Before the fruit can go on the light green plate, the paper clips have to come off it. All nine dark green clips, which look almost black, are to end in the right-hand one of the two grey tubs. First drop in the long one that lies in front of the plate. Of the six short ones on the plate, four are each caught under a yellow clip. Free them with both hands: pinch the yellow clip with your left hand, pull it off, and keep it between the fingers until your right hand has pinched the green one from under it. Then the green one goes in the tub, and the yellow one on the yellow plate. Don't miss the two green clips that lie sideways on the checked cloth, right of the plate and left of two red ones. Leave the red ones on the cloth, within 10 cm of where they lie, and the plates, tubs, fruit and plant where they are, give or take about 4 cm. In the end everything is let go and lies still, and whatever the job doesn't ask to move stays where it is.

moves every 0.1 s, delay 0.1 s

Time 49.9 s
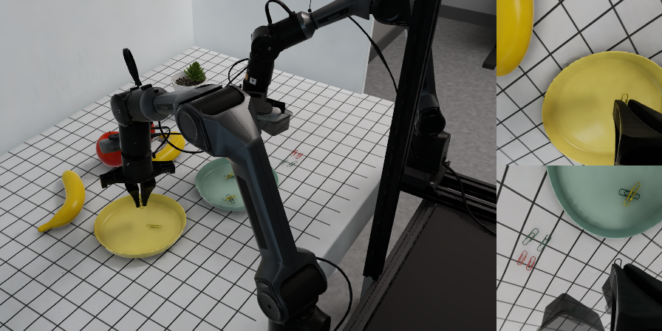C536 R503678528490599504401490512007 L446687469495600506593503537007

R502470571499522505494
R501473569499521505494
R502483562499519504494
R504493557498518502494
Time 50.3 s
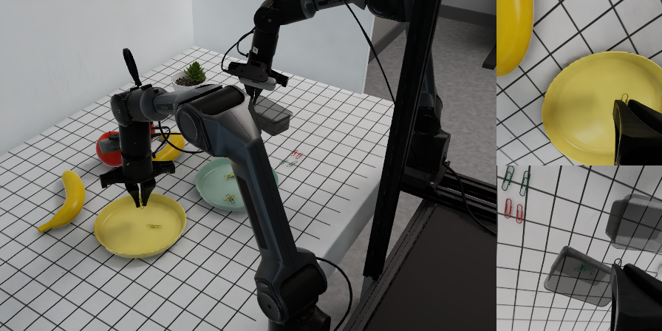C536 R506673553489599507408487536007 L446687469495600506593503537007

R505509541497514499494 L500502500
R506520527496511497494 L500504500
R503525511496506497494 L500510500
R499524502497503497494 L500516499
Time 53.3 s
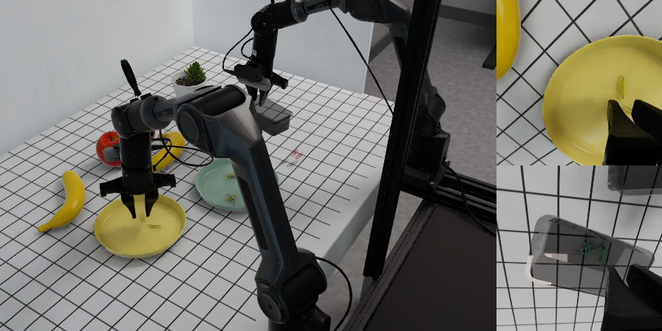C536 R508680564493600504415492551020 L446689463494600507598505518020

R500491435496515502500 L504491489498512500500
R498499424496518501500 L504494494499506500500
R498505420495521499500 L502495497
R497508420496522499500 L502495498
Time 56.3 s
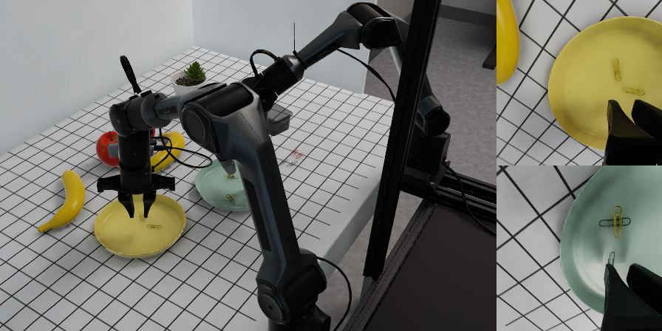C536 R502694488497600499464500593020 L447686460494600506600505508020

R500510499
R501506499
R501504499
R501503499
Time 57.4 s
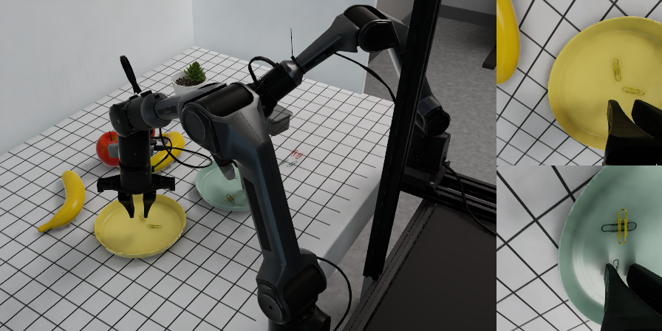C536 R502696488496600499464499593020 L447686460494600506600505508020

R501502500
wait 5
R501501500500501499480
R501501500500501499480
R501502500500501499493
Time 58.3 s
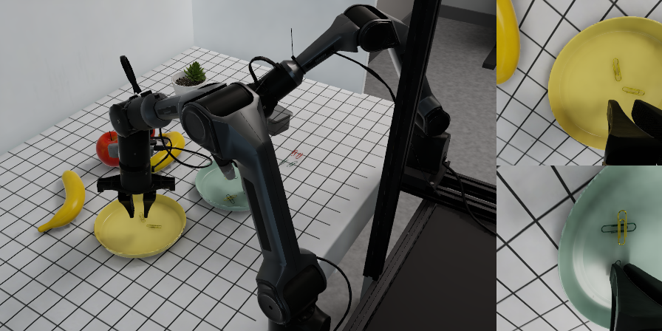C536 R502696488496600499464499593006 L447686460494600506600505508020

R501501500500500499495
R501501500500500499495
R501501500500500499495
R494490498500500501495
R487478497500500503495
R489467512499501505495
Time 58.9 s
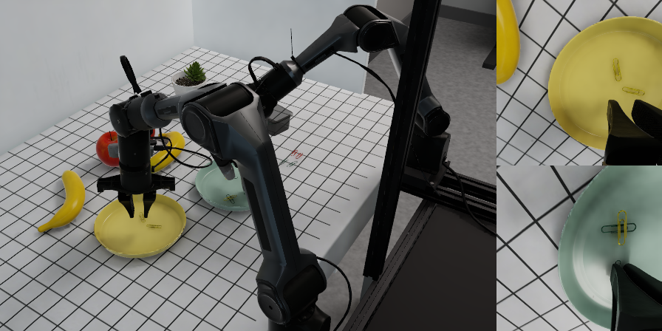C536 R501696487496600499463499593006 L447686460494600506600505508020

R494456528499503507495
R501452551499504508495
R505453568500505508495
R508459577501505507495
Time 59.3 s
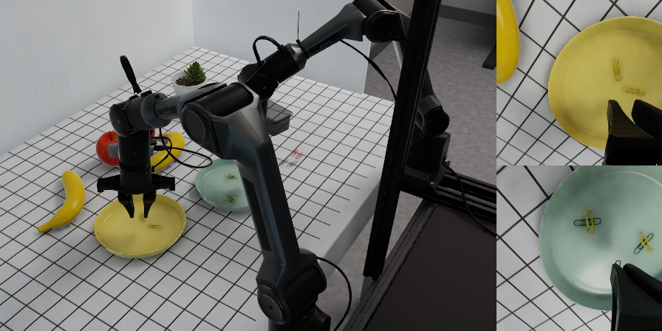C536 R501685500491600499468498595006 L447686460494600506600505508020

R509464580502505506495
R509468580502505505495 L505499505500502500500
R510471580503505504495 L510499510500504499500
R511475577503505503495 L524498524500510499500
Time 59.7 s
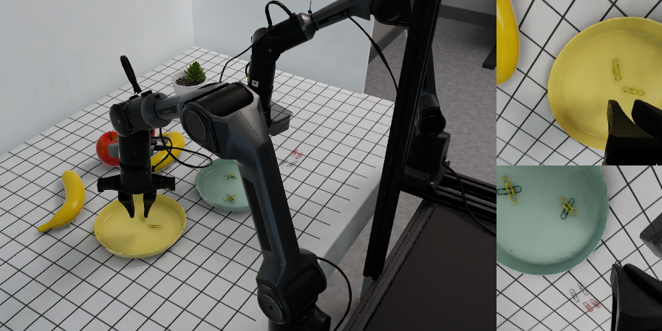C536 R504679527488599502475495597006 L448686460495600506600505507020

R511478575503504503495 L535496535500515499500
R509481568502504503495 L546496547501519499500
R507485563502503502495 L552497552501521498500
R509498552501503500495 L555500554501522497500
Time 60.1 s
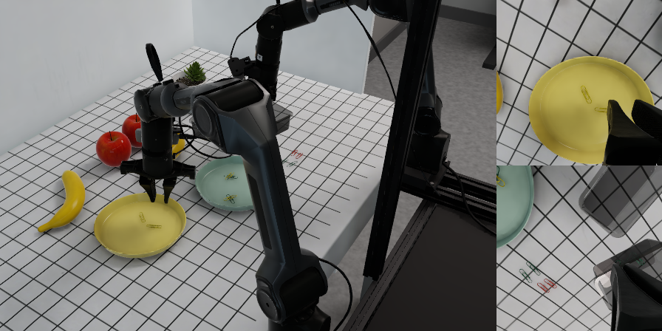C536 R509676550488599504481493598006 L461684474496600508599505488020

R512510542501502498495 L557501554501522497500
R511519524499501496495 L556503553501522497500
R506523512499500497495 L556504553501521497500
R502520505499499498495 L548507545500518497500
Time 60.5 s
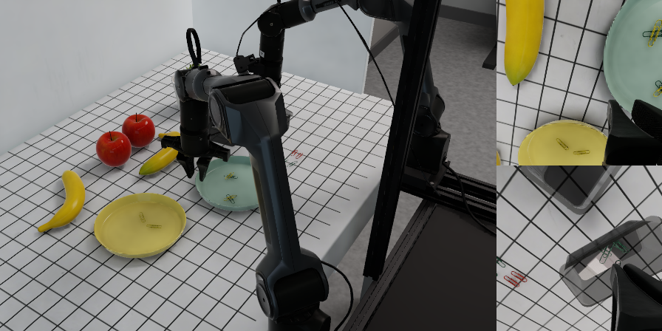C536 R514684559495600503483497599006 L479684492500600510593504463020

R500516504500499499495 L542509538500516497500
R498507504 L528511524499510497500
R497502505 L517512514498506497500
R497497504 L509509506498503498500
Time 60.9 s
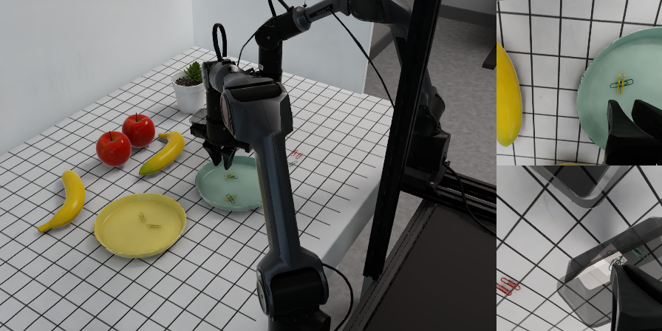C536 R515691559498600501483499598006 L489687501504600509587501451020

R496494504 L505506503
R496492504 L505503502
R497491504 L504502502
R497491504 L504502502
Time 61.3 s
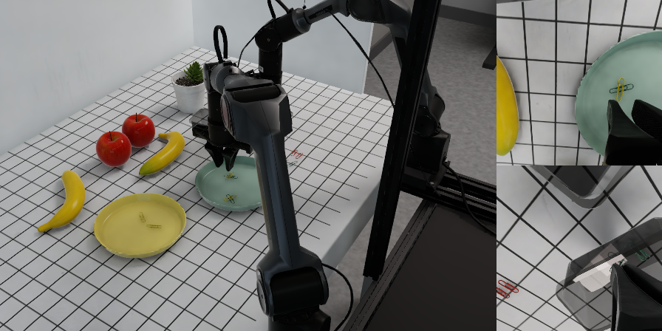C536 R515691559498600501483499598006 L489688502504600508587501450020

R496491504 L504503502
R497492504 L504502501
R497492504 L503502500
R497493504
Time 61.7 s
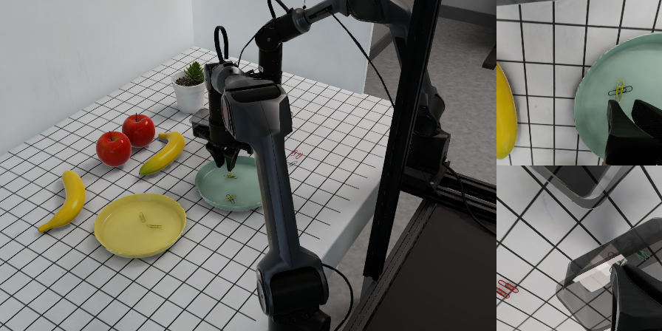C536 R515691559498600501483499598006 L490689502505600508586500449020

R498494503
R498496502
R499498501
hold
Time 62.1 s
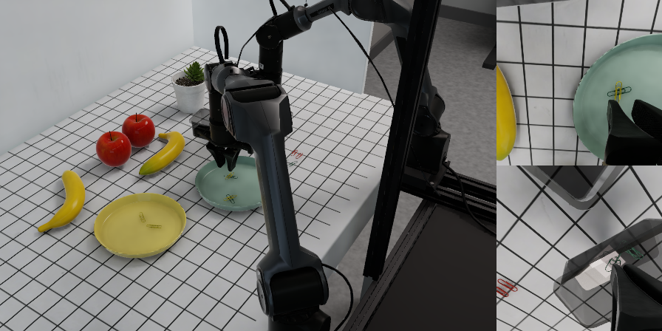C536 R514690560496600502483497598006 L490689502505600508586500449020

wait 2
R500496500500500500516 L502508501
R500491500500500501516 L504516503
R500479498501502502511 L504521502
R501470495501503503500 L503521503
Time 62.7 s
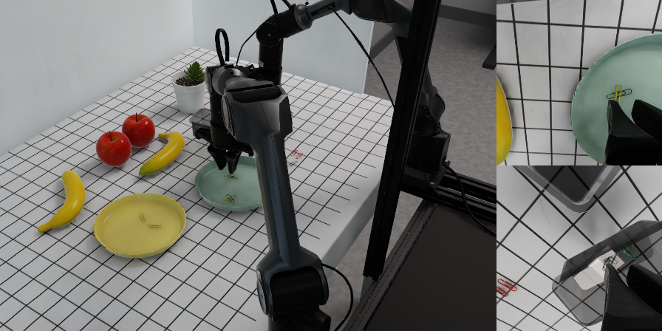C536 R513687560493600503482496598020 L491692502505600507586499449020

R498467484499511502500 L501515502
R496469473497518501500 L500510502
R495485470496519499500 L500505502
R496499472495517497500 L500504502
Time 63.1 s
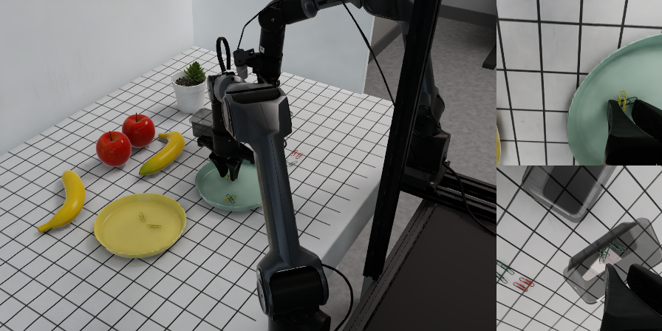C536 R511676555490599505497495600020 L492695502505600507586499448020

R500509482496511495500 L500504501
R501512490497507495500 L500504501
R503512495498503496500 L500504501
R503510495498502496500 L500504501
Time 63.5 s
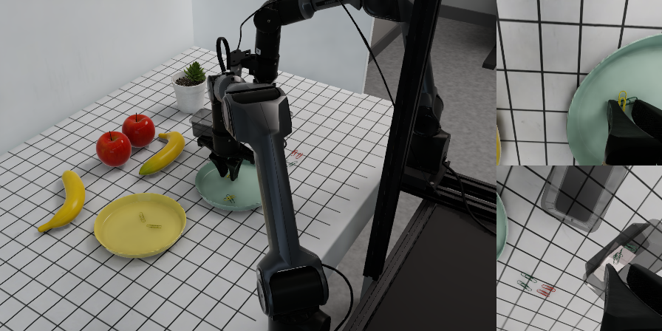C536 R510677552492600504505497600020 L492696502505600507586499448020

R503508495498501497500 L500504501
R504508495498501497500 L500504501
R503508495498501497500 L500503500
R504508495498501497500 L500503500
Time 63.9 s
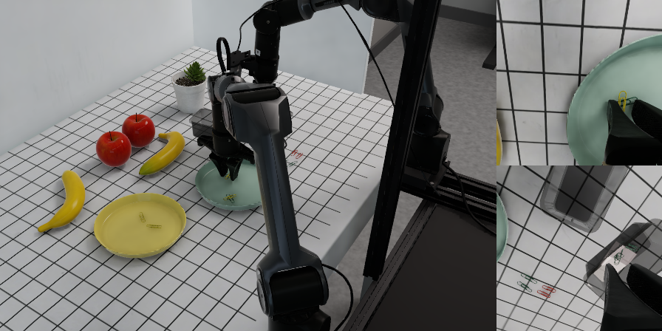C536 R510677552492600503506497600020 L491696503505600508586500449020

R504507496498501497500 L500503499
R503504497 L500503499
R502503498 L500503499
R501502498 L500502499
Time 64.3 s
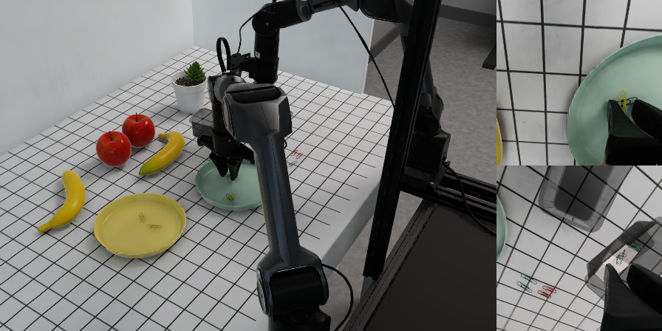C536 R510679552494600503507498600020 L491696503505600508586500449020

L500503499
L500503499
L500502499
L500502499
L500503499499499500480
L500503499499499500480
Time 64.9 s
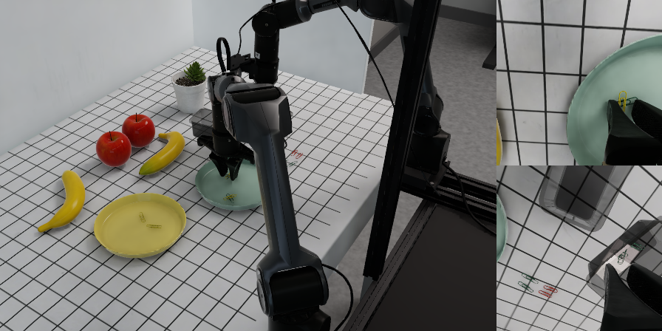C536 R510679551494600502507498600020 L491695503505599509586501449008

L500503498499500500492
L501503497498500500494
L501503497498500500494
L501503497498500500494
L499492505500500500494
L497480513502500501494
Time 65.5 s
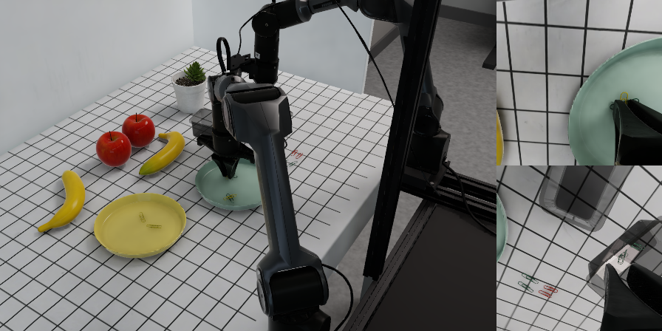C536 R510679551494600502507498600020 L491695503505599509587500450007

L490469503504501503494
L484458492506501504494
R498499495 L468456471506503506494
R496498489500501501500 L454458456505504507494
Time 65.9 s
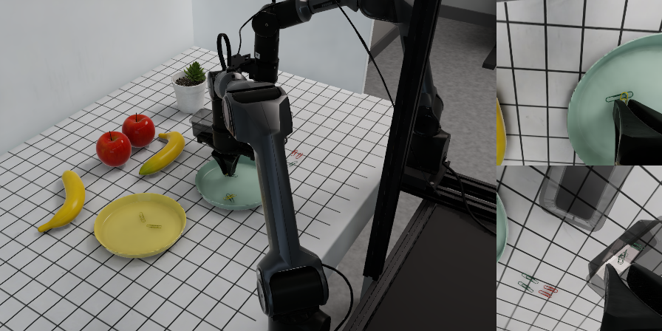C536 R510679551495600502507498600020 L490690500504600508586501449007

R490500473500503501500 L442469446504505508494
R485502460500505501500 L440477442502505508494
R478505445500507501500 L441483441502506508494
R475508437499508501500 L442485441501506507494
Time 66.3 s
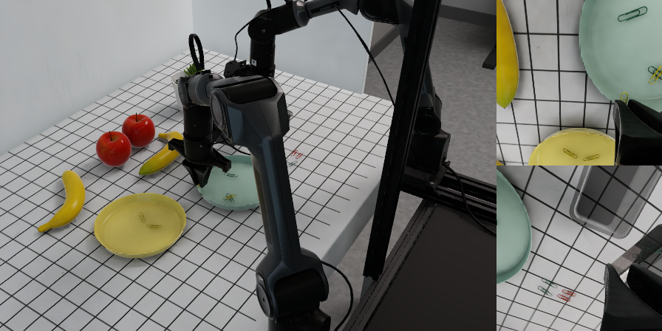C536 R506680538495600501511499599020 L472687479500600506584504446007

R472510433499509501500 L449490442501506507494
R470510433499509502500 L455494442500506506494
R472511438499508501500 L468495455501505505494
R474512443500508501500 L476494469501505504494
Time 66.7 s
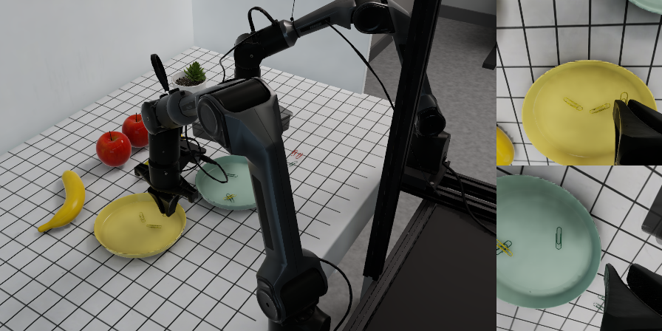C536 R497685515495600500519501598020 L459689459498600503581503442007

R481511460500506500500 L485489486503504504494
R487509474500505500500 L489486497503503504494
R492504490 L491484502504501504494
R494500498 L492484503504501504494
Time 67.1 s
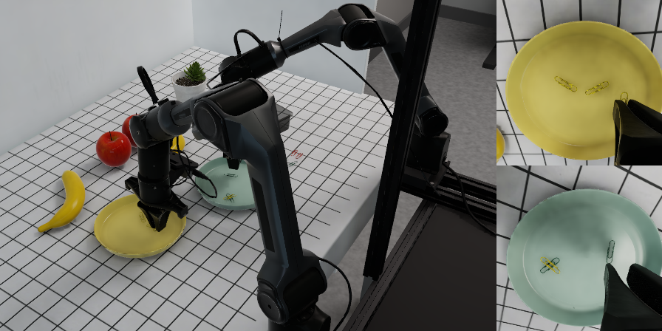C536 R493690503497600500525501597020 L457691455498600502580503440007

R496497501 L492484503503501504494
R496496501 L492485503503501504494
R496496502 L493488502503500503494
R496496502 L495491502502500502494
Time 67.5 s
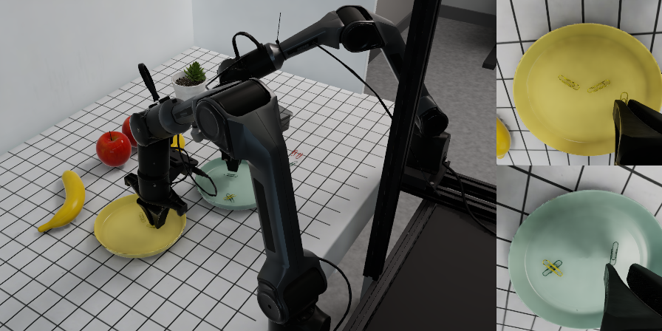C536 R493690503497600500525501597020 L456688455496600504579506439007

R497497501 L496494502
R498498501 L498497501
R499498501
R499499501
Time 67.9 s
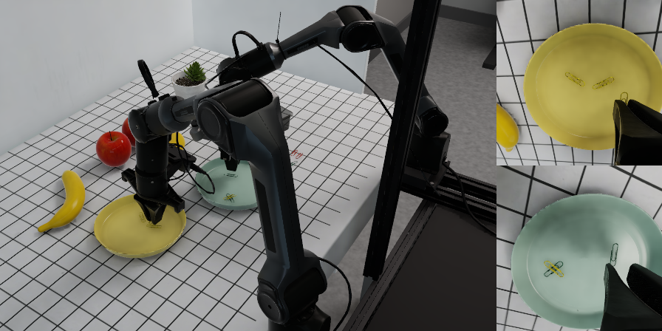C536 R492689503496600500525501597020 L455687456495600506579508440007

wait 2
R497507504
R495515507
R495519507
R496521506
R497517503
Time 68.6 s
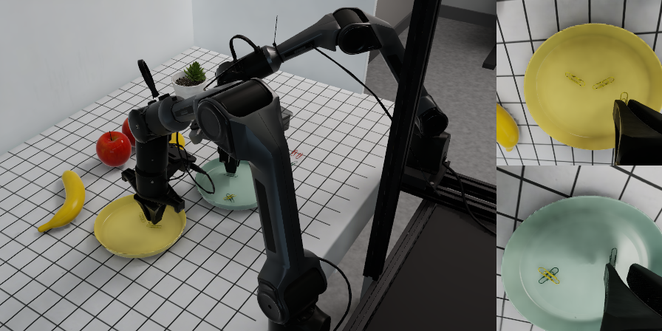C536 R492693504497600500527500596020 L455687456495600506579508440007

R499513502
R500509502
R500507501
R500506501
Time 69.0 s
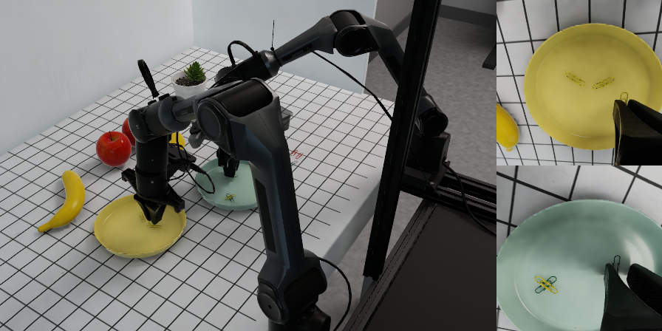C536 R491695504496600500527501596020 L455687456495600506579508440007

R500506502
R500505502
R500505502
R501504501
R501503501
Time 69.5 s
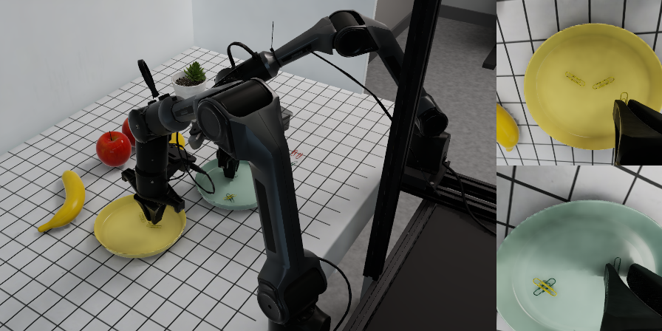C536 R491696505496600500526501597020 L455687456495600506579508440007

R501502501
R501502501
R500502500
R500502501
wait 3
R500501500500500499480
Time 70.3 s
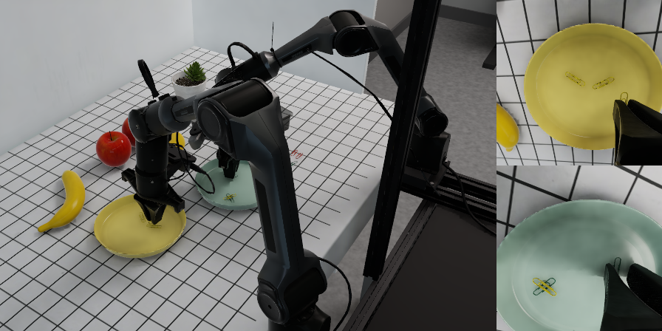C536 R491696505496600500526501597020 L455687456495600506579508440007

R500501500500500499480
R501501498500500499493
R501501496500500499494
R501501497500500499494
R501501497500500499494
R493490497500501501494
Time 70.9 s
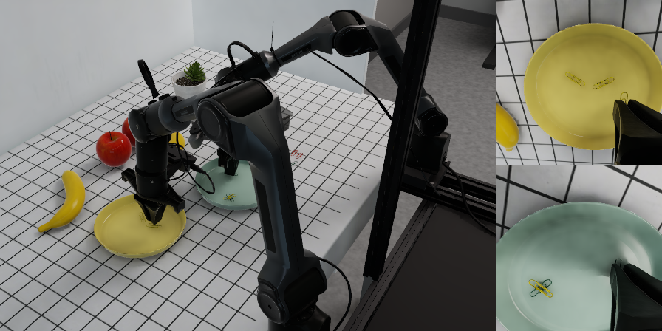C536 R491696506496600501526500597007 L455687456495600506579508440007

R486478497499501504494
R491463507500498506494
R499449518500496508494
R510444540502491508494
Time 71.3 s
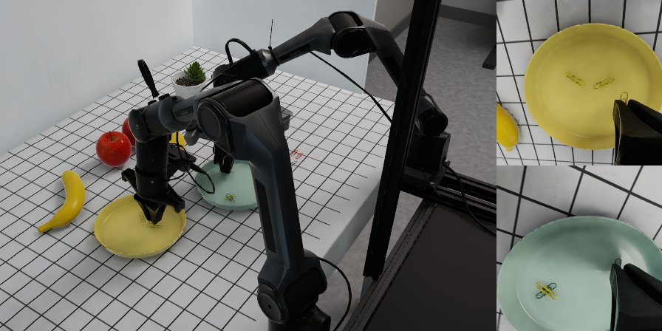C536 R488691506493600501524501597007 L455687456495600506579508440007

R518444561503488508494
R523453575505486506494
R526460580506484505494
R526468578506483503494
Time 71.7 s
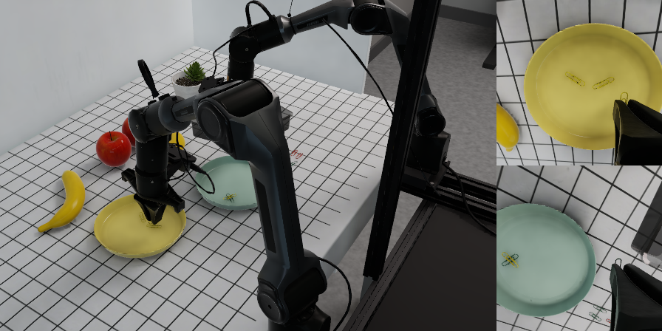C536 R495678529488599502510499599007 L455687456495600506579508440007

R525473577507483503494
R523481570506484502494 L500502500
R522486565505485501494 L500503500
R521499552503487499494 L500507500
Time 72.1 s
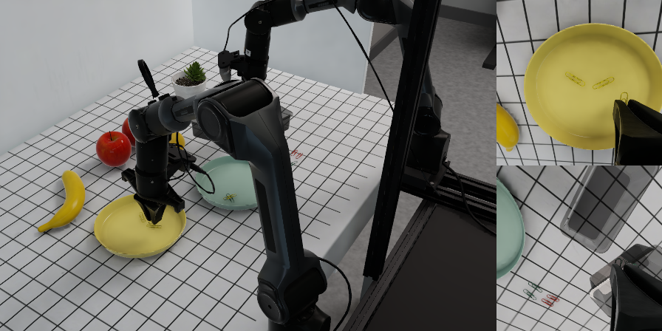C536 R504675553489599505492494600007 L455687456495600506579508440007

R520510541502489498494 L500511500
R514522522500493497494 L500515499
R510530507498496496494 L502520498
R504526500498499497494 L502521498
